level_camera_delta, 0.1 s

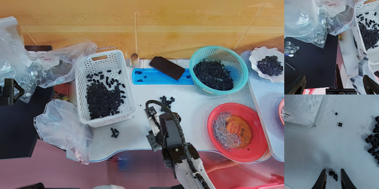R 48 696 201, -28 81 52, 87 -2 49, 26. L -374 431 230, -1 89 45, 100 1 -1, 93. Camera 728, 0 89 46, 100 0 0

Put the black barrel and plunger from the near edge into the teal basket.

R498501498503498501501
